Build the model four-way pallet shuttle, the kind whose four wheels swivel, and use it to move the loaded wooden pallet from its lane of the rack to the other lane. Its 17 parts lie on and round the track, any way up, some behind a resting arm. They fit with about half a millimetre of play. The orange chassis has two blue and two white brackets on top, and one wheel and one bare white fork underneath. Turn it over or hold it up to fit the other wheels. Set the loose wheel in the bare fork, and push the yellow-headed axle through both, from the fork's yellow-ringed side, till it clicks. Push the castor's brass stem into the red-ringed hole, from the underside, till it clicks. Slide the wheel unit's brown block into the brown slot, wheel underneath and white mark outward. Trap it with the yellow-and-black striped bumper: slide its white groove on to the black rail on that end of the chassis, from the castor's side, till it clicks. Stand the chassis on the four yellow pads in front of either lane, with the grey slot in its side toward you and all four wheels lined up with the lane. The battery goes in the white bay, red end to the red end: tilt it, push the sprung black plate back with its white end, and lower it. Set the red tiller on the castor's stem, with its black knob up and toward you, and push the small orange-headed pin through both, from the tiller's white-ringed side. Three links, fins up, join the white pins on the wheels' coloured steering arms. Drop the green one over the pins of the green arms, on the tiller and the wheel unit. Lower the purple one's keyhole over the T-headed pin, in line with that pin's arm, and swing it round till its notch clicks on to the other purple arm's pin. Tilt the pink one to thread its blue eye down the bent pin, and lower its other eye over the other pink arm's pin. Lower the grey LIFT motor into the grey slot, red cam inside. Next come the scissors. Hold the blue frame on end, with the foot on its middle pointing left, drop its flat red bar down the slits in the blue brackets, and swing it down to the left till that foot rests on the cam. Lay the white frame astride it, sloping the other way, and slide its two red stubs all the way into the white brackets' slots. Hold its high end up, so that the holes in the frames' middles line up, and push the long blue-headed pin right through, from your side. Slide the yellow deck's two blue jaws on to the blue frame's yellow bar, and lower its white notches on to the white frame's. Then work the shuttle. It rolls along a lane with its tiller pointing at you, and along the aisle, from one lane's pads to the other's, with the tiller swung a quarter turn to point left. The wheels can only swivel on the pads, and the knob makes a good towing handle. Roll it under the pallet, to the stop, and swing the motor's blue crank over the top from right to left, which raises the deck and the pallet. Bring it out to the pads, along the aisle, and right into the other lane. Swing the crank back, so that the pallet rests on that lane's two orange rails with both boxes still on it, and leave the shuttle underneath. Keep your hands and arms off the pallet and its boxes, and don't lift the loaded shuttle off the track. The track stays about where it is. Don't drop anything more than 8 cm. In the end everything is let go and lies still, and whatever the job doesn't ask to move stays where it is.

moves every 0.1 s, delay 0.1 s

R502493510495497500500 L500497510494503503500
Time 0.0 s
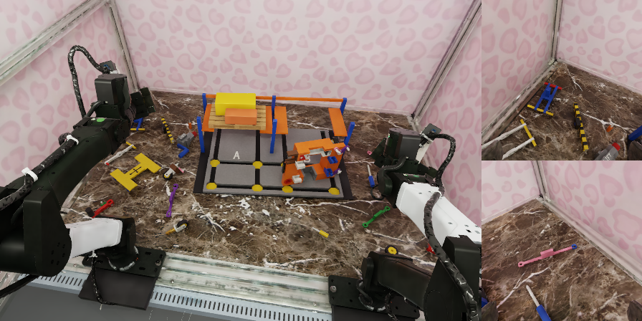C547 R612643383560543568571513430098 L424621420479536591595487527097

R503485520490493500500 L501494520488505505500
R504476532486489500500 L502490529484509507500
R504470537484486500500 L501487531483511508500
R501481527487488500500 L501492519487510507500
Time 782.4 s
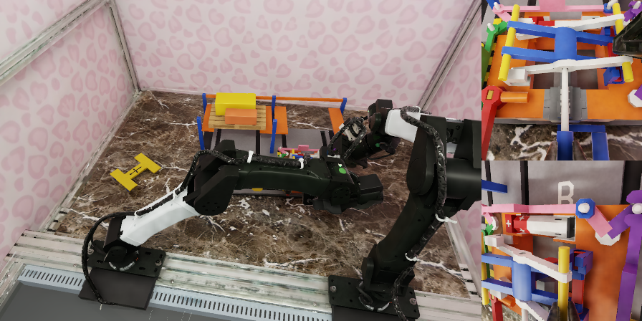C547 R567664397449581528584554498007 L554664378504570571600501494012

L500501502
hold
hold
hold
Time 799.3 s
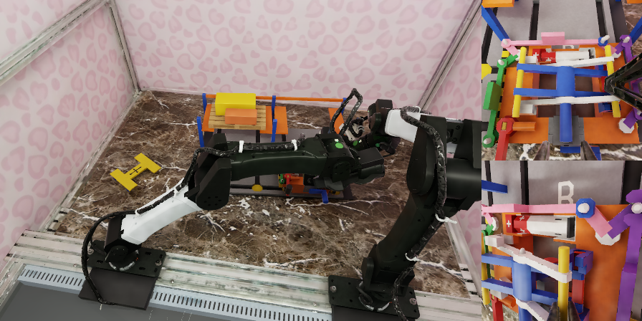C547 R567664397448581527584554497009 L554655385505572570600501492025

R501501501500500499508
R504502501
R504501501
R504501501
R507495500
R509488499500502499500
R514479497
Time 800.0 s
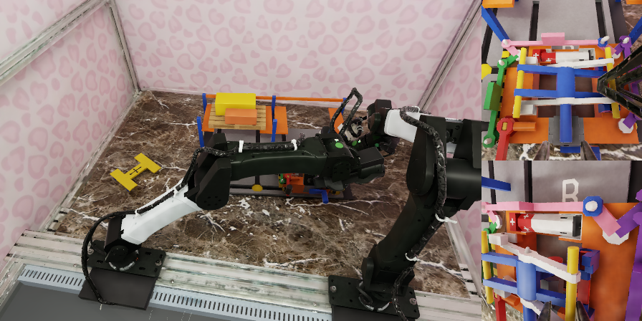C547 R566664397447581527583555498018 L554654385505572570600501492025

R518470495
R521466494
R521464493502502498500
R518473498503501497500
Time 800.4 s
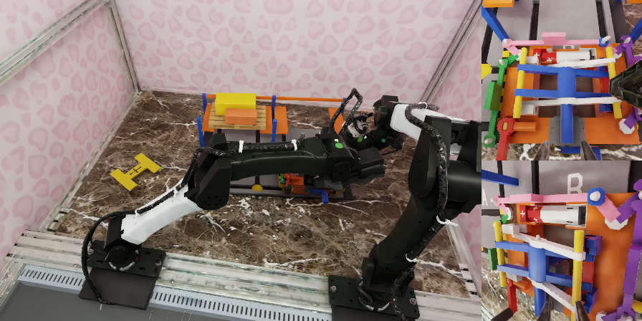C547 R568658394445580524582557497018 L554655385505572570600501492025

R516483502503501495500
R514490504503502495500
R514493506504502495500
R515492509505503494500
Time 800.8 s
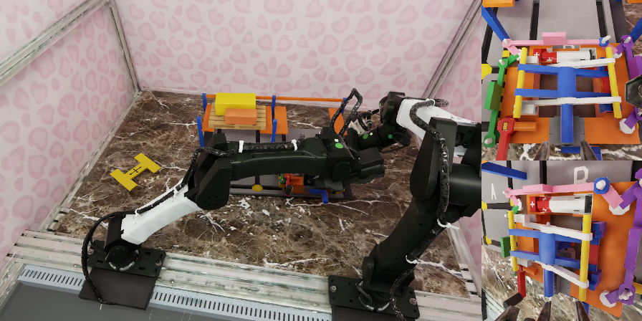C547 R568654392443579522581559497018 L554655385505572570600501492025

R515492510505503494500
R514493509505503494500
R512495507504502495500
R508499504502501496500
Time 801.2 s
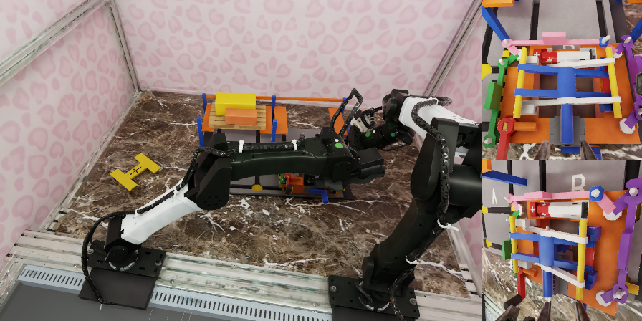C547 R570652393445580525582557497018 L554655385505572570600501492025

R506501504501501497500
R503501503
R501501502
hold
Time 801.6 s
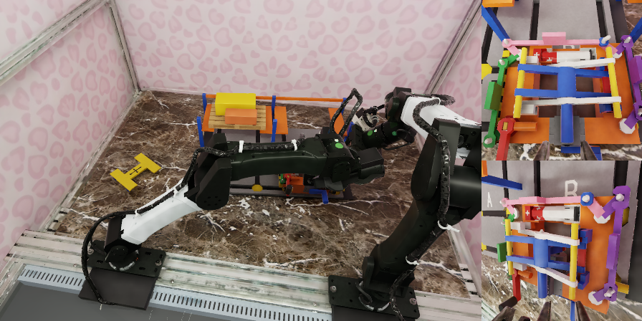C547 R572652394448581527584555497018 L554655385505572570600501492025

hold
hold
hold
hold
L491495511498500502527
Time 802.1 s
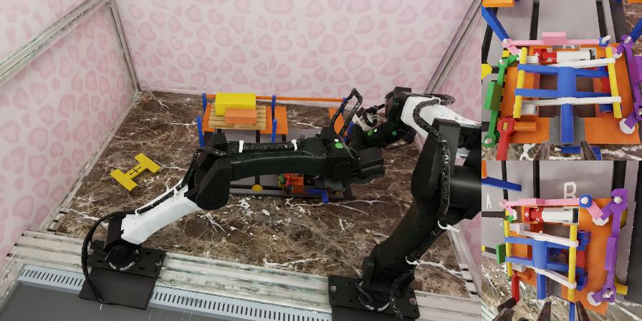C547 R572652394448581527584554497018 L554655385505572570600501492025

L482490521497500503527
L473484527495500504515
L468480533494501504500
L470480531494502504500
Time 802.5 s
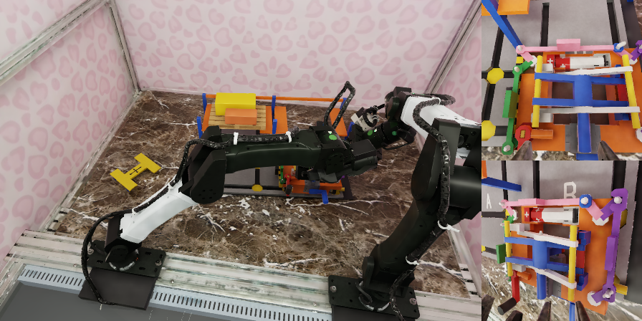C547 R572652394448581527584554497018 L548652389501574568600504494051

L470484526493503504500
L471488521493505505500
L469490520492505506500
L480493514494505504500
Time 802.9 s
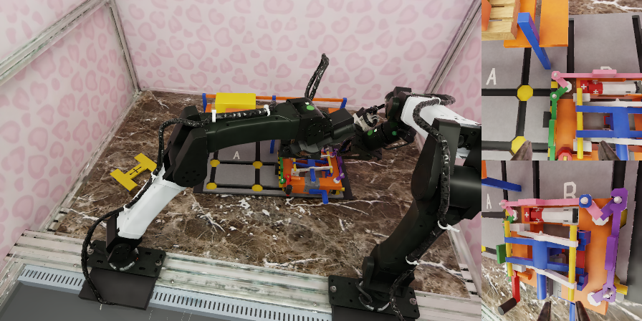C547 R572652394448581527584554497018 L537645398499577564600506494052

L478492514494505503500
L472494512493505504500
L466492515493505505500
L477491513495504502500
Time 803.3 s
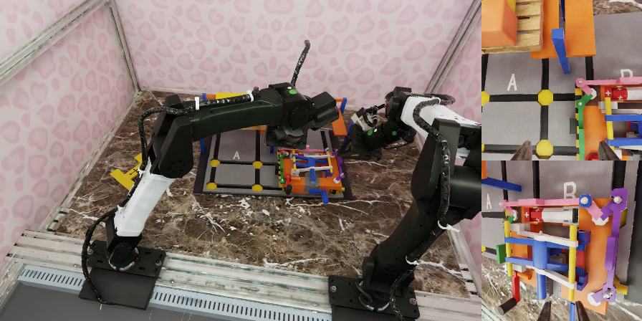C547 R572652394448581527584554497018 L528642403497581559599509492052

L475491512495505502500
L472494509494506503500
L466495509492506504500
L477494508494505502500
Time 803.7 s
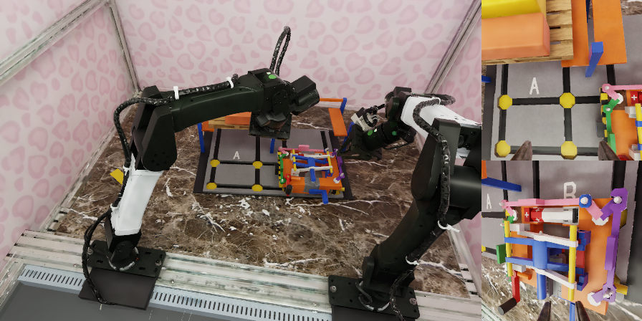C547 R572652394448581527584554497018 L518638407496583555599511490052

L474494508495505501500
L469497504494507502500
L463498504493507503500
L476495506495506501500
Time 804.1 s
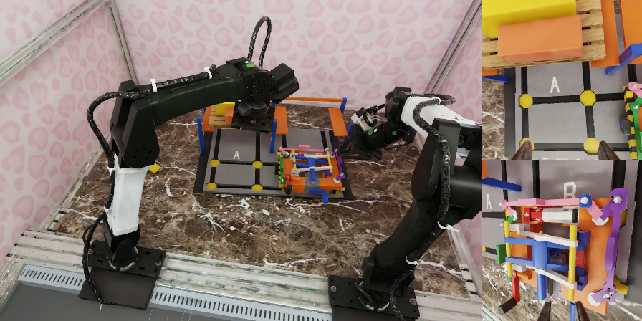C547 R572652394448581527584554497018 L506636409496586551598512488052

L476495505495506500500
L473499500494507500500
L465500498493508501500
L475498501495506500500
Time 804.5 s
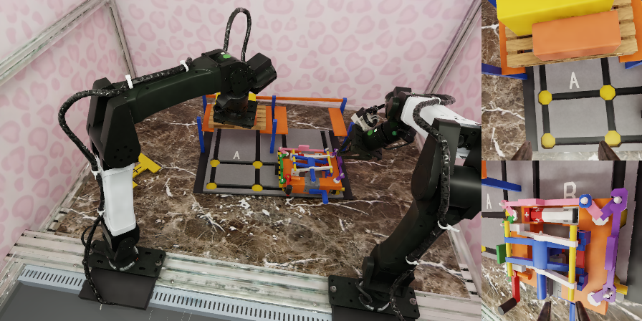C547 R572652394448581527584554497018 L495633409497588547598512484052

L476497500496507499500
L474502496495508499500
L466504493494508500500
L477500498496506499500
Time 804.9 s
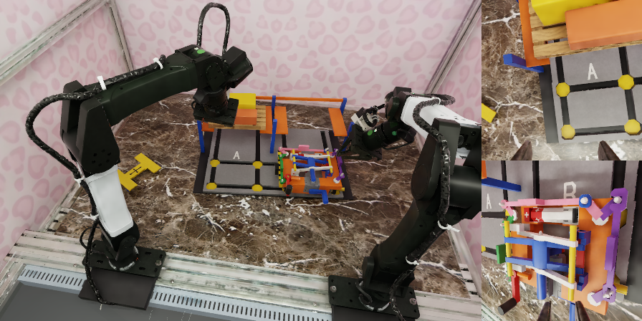C547 R572652394448581527584555497018 L484632408498590544598511481052

L479500496497507498500
L476505492496509498500
L468508487495510499500
L478503494497508498500
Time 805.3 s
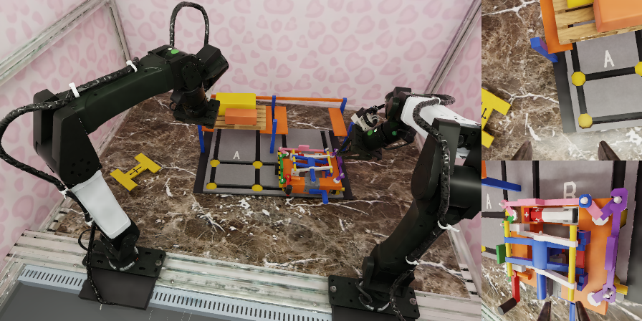C547 R572652394448581527584555497018 L473632405500591541597509478052

L482504493498509497500
L480510491497510497500
L472515487496511497500
L482508493498509497500
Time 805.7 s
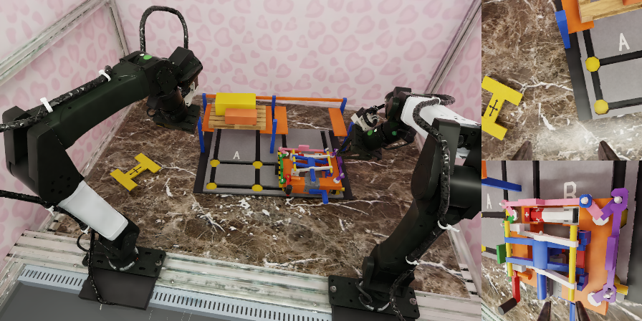C547 R572652394448581527584555497018 L462633400504592538596507474052

L487511497499512496500
L486520499498514496500
L478528498497514495500
L479529505499516494500
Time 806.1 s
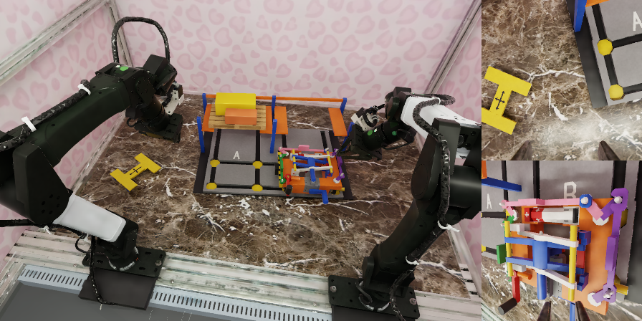C547 R572652394448581527584555497018 L452638396508593535595504469052

L484528514501518492500
L487529520502519492500
L487529523504519491500
L487529525505519491500
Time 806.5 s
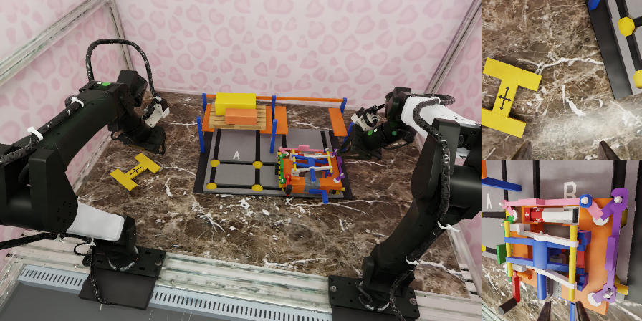C547 R572652394448581527584555497018 L442647396514594531592499462052

L485530526506519490500
L493520523506516492500
L490519520509516492500
L486519519512515491500
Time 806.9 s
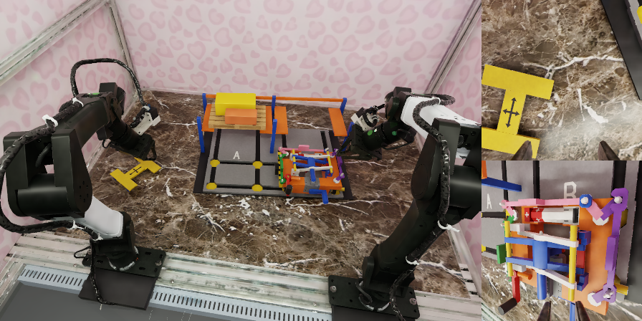C547 R572652394448581527584555497018 L434657400523593530588493453052

L477526517512514490500
L485520516510512492500
L486517515513513492500
L484514513516513493500
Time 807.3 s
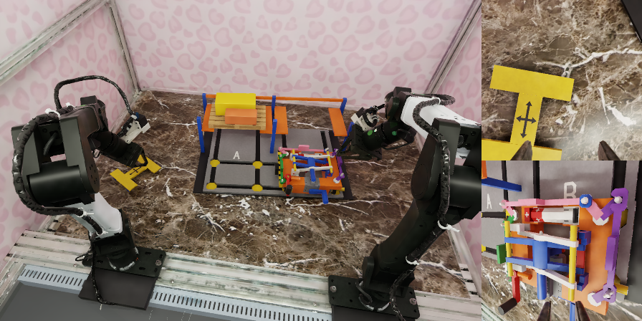C547 R572652394448581527584555497018 L426664402530589534585491448052

L480517510516511492500
L487513509513510493500
L492509510514510494500
L494506509514509495500
